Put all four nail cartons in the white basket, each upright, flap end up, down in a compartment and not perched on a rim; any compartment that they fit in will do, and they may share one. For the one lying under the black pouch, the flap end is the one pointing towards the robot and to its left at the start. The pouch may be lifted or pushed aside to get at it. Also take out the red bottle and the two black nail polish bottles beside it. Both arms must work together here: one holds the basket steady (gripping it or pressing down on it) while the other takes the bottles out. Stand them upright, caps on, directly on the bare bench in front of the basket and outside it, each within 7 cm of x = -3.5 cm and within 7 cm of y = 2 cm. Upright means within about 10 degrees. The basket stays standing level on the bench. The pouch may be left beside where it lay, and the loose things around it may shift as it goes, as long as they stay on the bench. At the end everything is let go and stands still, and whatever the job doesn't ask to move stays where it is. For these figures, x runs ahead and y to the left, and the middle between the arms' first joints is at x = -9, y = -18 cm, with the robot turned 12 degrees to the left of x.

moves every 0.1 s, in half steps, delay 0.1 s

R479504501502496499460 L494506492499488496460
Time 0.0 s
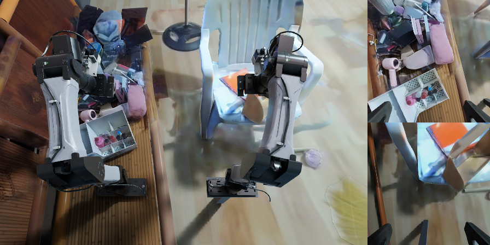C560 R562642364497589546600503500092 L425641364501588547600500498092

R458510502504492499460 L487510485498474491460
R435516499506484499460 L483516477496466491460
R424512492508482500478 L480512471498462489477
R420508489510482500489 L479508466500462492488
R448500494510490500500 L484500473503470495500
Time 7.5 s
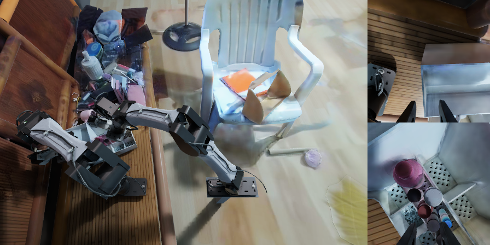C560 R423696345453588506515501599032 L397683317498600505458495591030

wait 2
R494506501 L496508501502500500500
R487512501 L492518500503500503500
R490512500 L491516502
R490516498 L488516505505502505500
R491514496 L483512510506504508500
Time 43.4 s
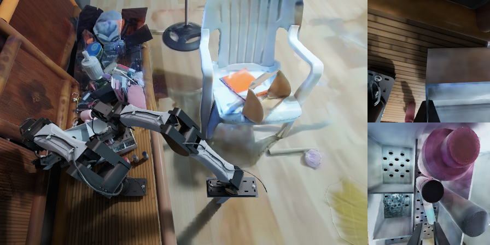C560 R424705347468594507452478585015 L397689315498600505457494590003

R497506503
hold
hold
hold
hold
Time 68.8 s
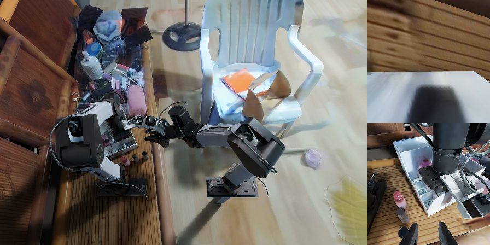C560 R460684339407537504505501600028 L431713350507600500544496410014

L501510502
L500510498498500501500
L501512496
L501508496
L501508494
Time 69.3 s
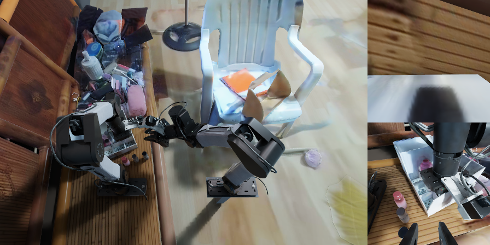C560 R460684339407537504505501600028 L431714351507600500544497410014

L501508494
L501508494
L501506494
L501506494
L501506494
L501506494
L501506494
L501506494
L501506494
L499506494
L499506494
L501506494496500499495
L501506494496500499495
L499504494496500499495
L499504494496500499507
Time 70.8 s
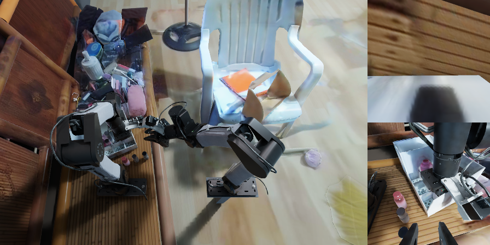C560 R460684339407537504505501600028 L431714351506600500544497410013

L501504494
L501504494
L499504494
L499504494
L499504494
L501504494
L501504494
L499504494
L499504494
L499504494
L499504494
L499504494
L501504494
L499504494
L499500496500500500500
L500494498502502499500
L500490498504500499500
L500484500508500500500
L498482500510500500500
L500478500510500500500
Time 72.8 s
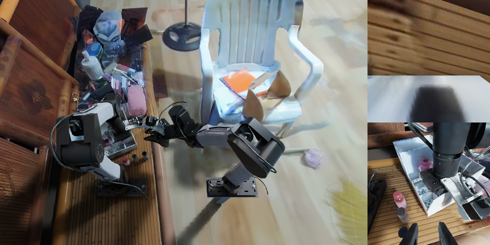C560 R460684339407537504505501600028 L431714351506600501544499410013

L498476500510500500500
L499472498510500500500
L500466500512502501500
L500460500514502501500
L500458500516502502500
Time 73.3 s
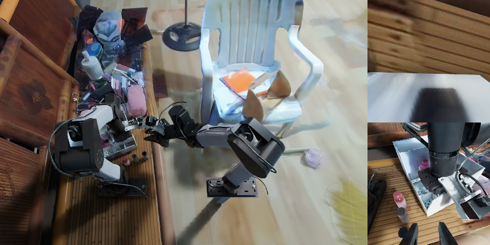C560 R460684339407537504505501600028 L431713351506600506544503410013

L500456500518502502500
L500456498518502502500
L500458498518502502500
L500458500516502502500
L500458500516502502500
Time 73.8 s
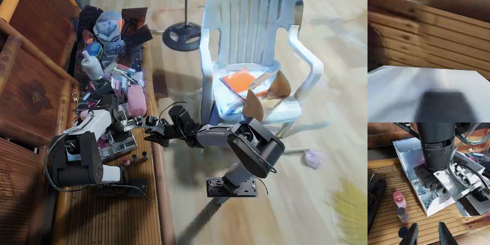C560 R460684339407537504505501600028 L432708351505599516544512411013

L502458500518502502500
L502458499518502502500
L502458499520502503500
L502456500520502503500
L502458500518502502500
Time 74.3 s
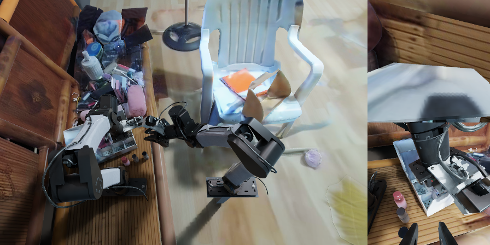C560 R460684339407537504505501600028 L432703350504597525542521412013

L501458502518502502500
L500468502514502501500
L500474502510502502500
L500478502508502502500
L499478504508500502500
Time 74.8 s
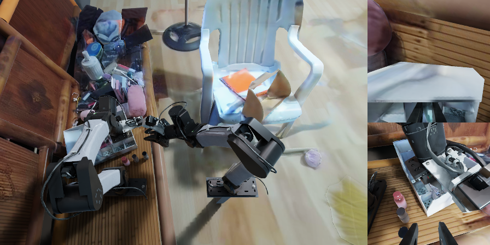C560 R460684339407537504505501600028 L433701350504595530542526413013

L499478504508500502500
L497478503508500502500
L497480503506500501500
L497486505
L497490505
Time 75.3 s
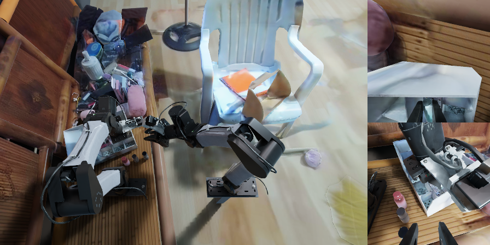C560 R460684339407537504505501600028 L433699350504595532541527413013

L498490508
L498488510
L498488510
L498490508
L499496504
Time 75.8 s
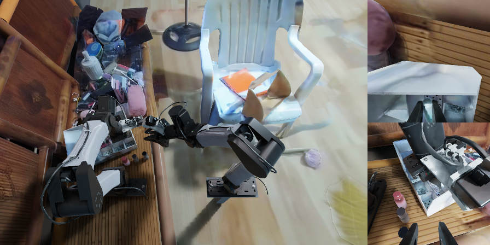C560 R460684339407537504505501600028 L433698350503595532541528413013

hold
hold
L499492494497492497500
L499486485493484496500
L499474485493478494500
L499466487493474494500
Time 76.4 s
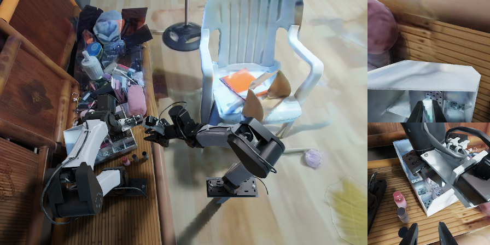C560 R460684339407537504505501600028 L433696350503595532544527414013

L498462489496472493500
L498464491496472493500
L498472489494472492500
L496478491494472492500
L497484489494470490500
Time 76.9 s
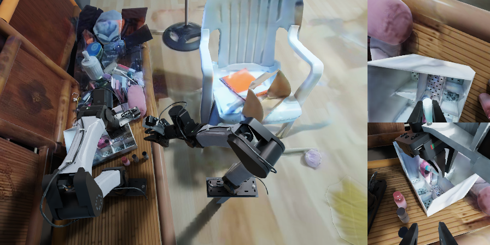C560 R460684339407537504505501600028 L432688350502595532556525421013

L495488486492468490500
L493488488493464488500
L489486487495458486500
L482488488496452483500
L480488487496448481500
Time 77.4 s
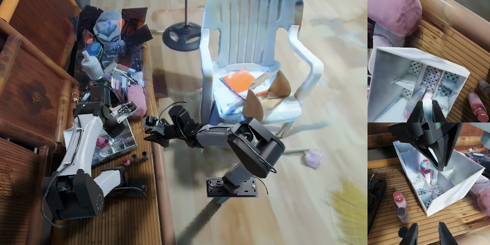C560 R460684339407537504505501600028 L431684349502595530571520433013

L480486487496444481500
L486486488497444479500
L488486489497444477500
L488488489498442475500
L488488489498442473500
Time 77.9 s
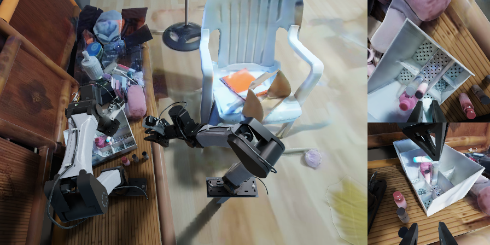C560 R460684339407537504505501600028 L425681346498596529592512464013

L492490490498444473500
L492488490498444473500
L494490490501444471500
L492490492501444471500
L492492492499444471500
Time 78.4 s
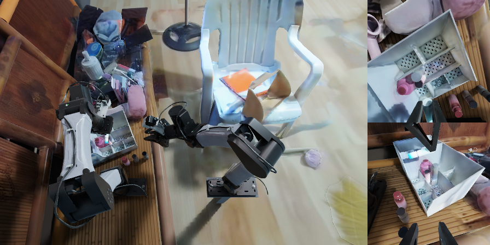C560 R460684339407537504505501600028 L420679344498596529600503495013

R497496497484504498500 L491490494500446473500
R495494497468508496500 L491492494500444473500
R484472498453514499500 L489496493499444471500
R470442505448516504500 L487498495499444471500
R457424508449516508500 L486498497499444471500
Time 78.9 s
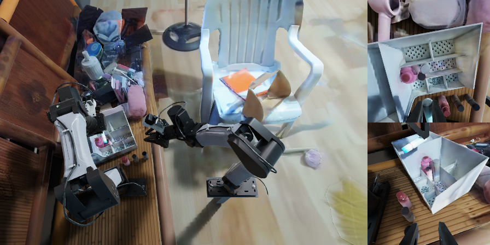C560 R459684339408540502509515599028 L415676341498596529595493529013

R454422510449516508500 L488500497499444471500
R455440508449514506500 L486500497499444471500
R455456508452514505500 L484500496498444473500
R453476507452514503500 L484500498498444473500
R451490509452512501500 L484502498498444473500
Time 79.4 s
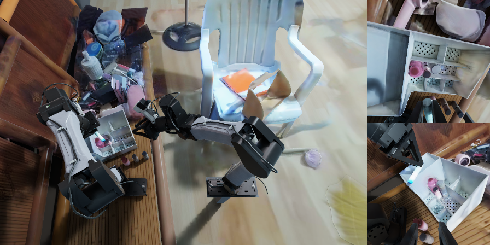C560 R451670340406534500515540590028 L410674339498596528578484560013

R448498510452514501500 L484504498498444473500
R445498514454514501500 L484504498499444471500
R443496515454514503500 L484504498499444471500
R440492518458516504500 L482504498500444473500
R440490520459516507500 L484506498500444473500
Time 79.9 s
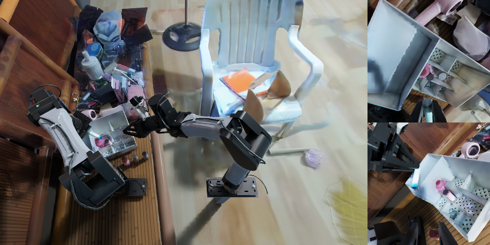C560 R442671340406534496520564574028 L404674338498596527551478583013

R437486522461516507500 L484506498500442473500
R437486524461518507500 L482506500498442473500
R436486526461518507500 L482506500498442473500
R437486524463518508500 L482508498500442473500
R436488526463520508500 L483508496500442473500
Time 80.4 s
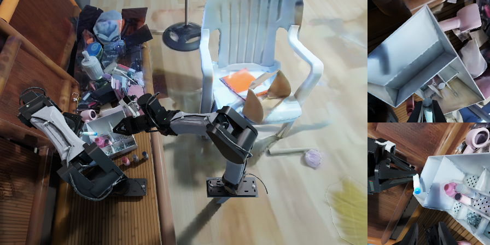C560 R432671340406532493524581553028 L399673336498597526517475595013

R436490526463520508500 L483508496501442471500
R436490528463520508500 L480506499501444471500
R436490528464520506500 L480508499500446473500
R438490528462520505500 L482508500500450475500
R436492528461520507500 L486508499499458477500
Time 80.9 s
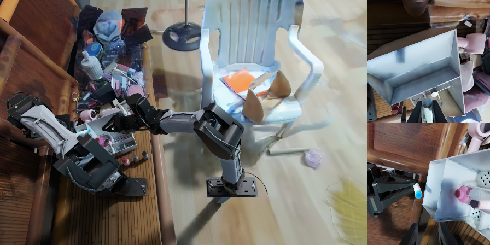C560 R422671341405530492526592530028 L393673334499597525482475595013

R440496527464520506500 L490508500501464480500
R453498526474516506500 L498508501500474482500
R458496523480514506500 L501508502500482484500
R459494523484514506500 L503510503501488486500
R459494523486512507500 L503510503501490486500
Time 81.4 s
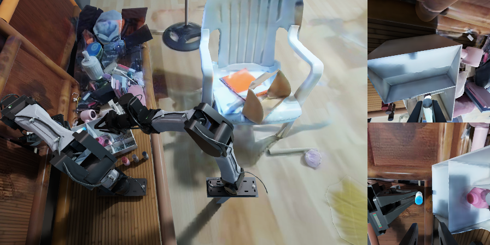C560 R415671341404528492527596509028 L390673333499597524465477591013

R462498522488512505500 L503510503501492486500
R468498523493512504500 L505510505501492486500
R468498521495510505500 L505510505501494488500
R468498521495510505500 L507510504501494488500
R466502521497510505500 L507510504501496488500
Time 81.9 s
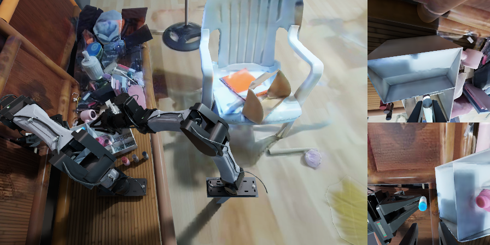C560 R411670342404526492526597501028 L389673333499597524462477590013

R473504520497508503500 L507510504501496488500
R477504519499508504500 L507508504500496490500
R481500520501508504500 L505504503501498494500
R483500521503508505500 L504502501
R483502521503508505500
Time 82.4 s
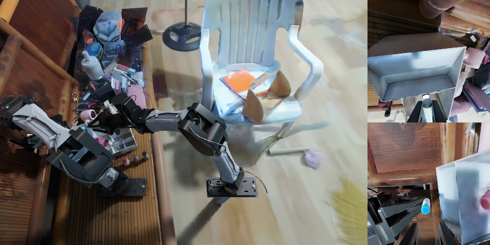C560 R409670342404526492526597499028 L390674333503597525459479589013

R483502521503508505500
R486502517503506503500
R491498510503506503500
R497494505
R498496501
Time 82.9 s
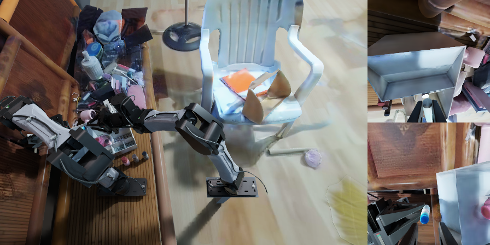C560 R407671344403524495524597499028 L390674333503597525459478589013

hold
hold
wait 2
R493506494499500496500
R485512492499500494500
R478512489499500494500
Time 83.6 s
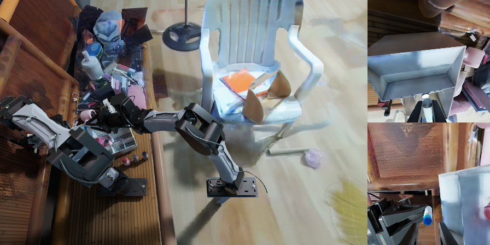C560 R406670344403523496523597500028 L390674333503597525459478589013

R480518487500500492500
R486524488498500489500
R493522494498500489500
R495520497498500491500
R493516496500500492500
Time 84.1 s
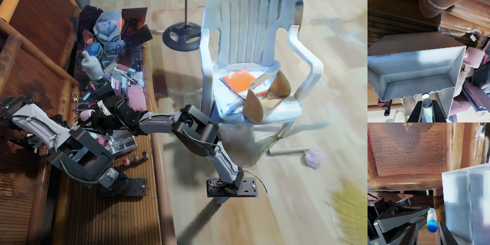C560 R402670341403523496523597501028 L390674333503597525459478589013

R490516491500500492500
R490516489500498492500
R496516493500498492500
R499514498499500494500
R502512500499500494500
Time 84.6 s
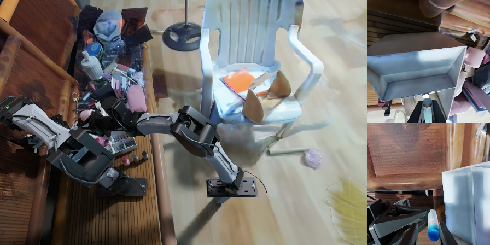C560 R400670340403524495524597501028 L390674333504597525459479589012

R502512500
R502512500
R502512500
R502510500
R502508500
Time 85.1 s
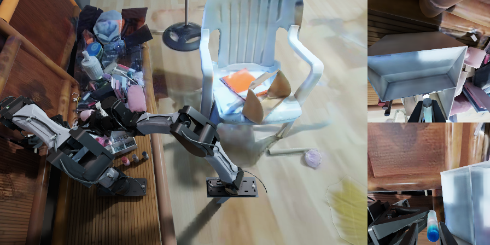C560 R400671340404526495526597500028 L390674333504597525459479589012

R500506500
hold
hold
hold
hold
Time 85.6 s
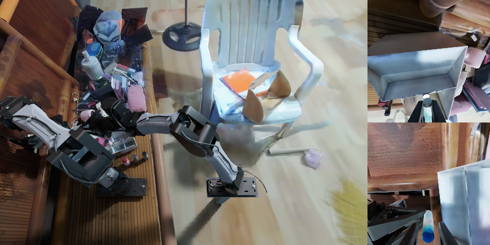C560 R400672340404527495527596501028 L390674333504597525459479589012

R500498500500500500495
R500498500500500500495
R500498500500500500491
R500500500500500500491
R500500500500500500491
R500500500500500500493
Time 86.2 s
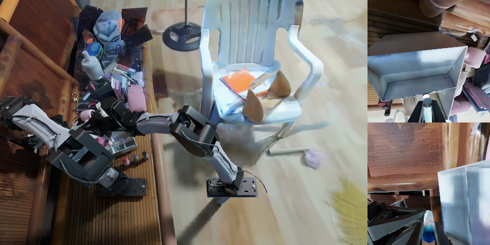C560 R400672340404527495527596501015 L390674333504597525459479589012

R500498500500500502494
R500498500501500502495
R500498500501500502495
R500498500500500502506
hold
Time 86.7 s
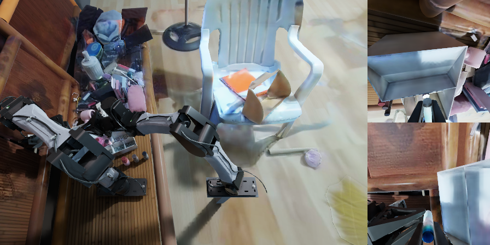C560 R400672340404528495528596501014 L390674333504597525459479589012

hold
hold
L500500502500500500520
L500500502500500500520
L500500500500500500511
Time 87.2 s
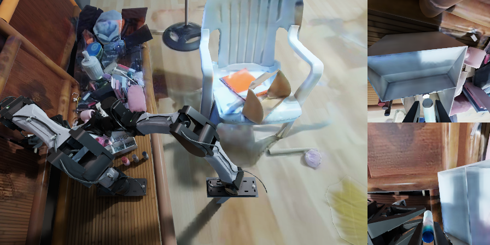C560 R400672340404527495527596501014 L390674333504597525459479589026

hold
R502504499
R502504499
R525494500501498496500
R547484501501496496500
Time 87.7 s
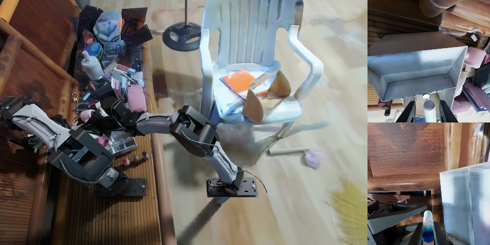C560 R400671340404526496526596501014 L390674333504597525459479589031

R556484507505498489500
R556466514512498486500
R548448516518496484500
R544452513522496478500
R541462510524496471500
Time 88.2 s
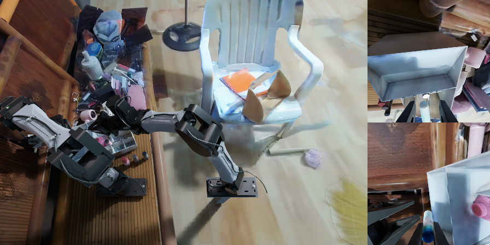C560 R407674342407536496536593503014 L390674333504597525459479589031

R538464511526498467500
R540488514524498459500
R542514512524498452500
R543516508522496450500
R546522505522496450500
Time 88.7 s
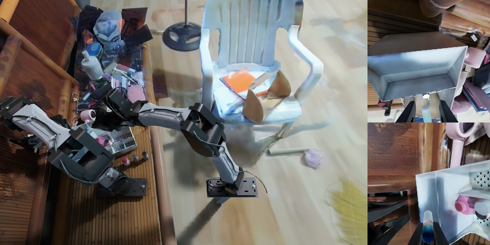C560 R411673345416554501553583516014 L390674333504597525459479589031

R547526503521496447500
R548534497519496445500
R548536497519496445500
R552532498520496443500
R554530499520496443500
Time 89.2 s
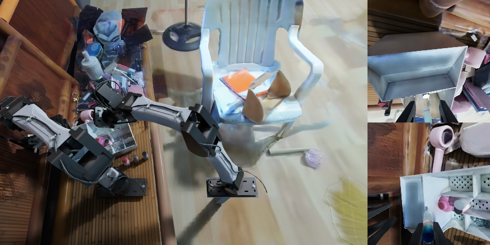C560 R415673347430571510571565527014 L390674333504597525459479589031

R556526499522496444500
R561526496520496443500
R564528497520496441500
R555520503521496445500
R545514509524498450500
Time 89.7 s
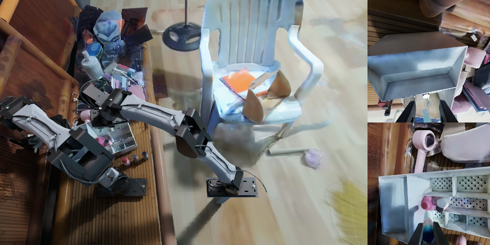C560 R418674348449584520583543535014 L390674333504597525459479589031

R548516507525498455500
R555522503525498457500
R562530499521498456500
R557530501520500460500
R547536501515498463500
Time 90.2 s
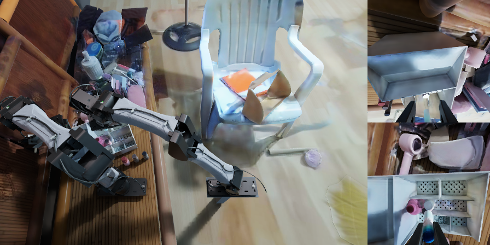C560 R420675349463587532589522541014 L390674333504597525459479589031

R541542500513498464500
R528556505507498469500
R516562510504498476500
R515544508502498482500
R521538507501500486500
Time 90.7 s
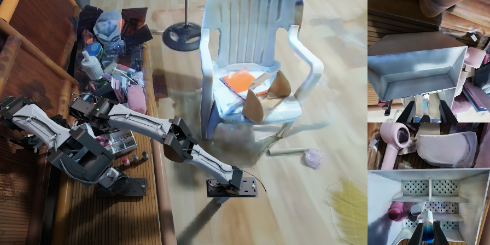C560 R421685349474589536590509542014 L390674333504597525459479589031

R527536509503500486500
R532540506501500486500
R528514505504500491500
R523490508505500497500
R523478508505500497500
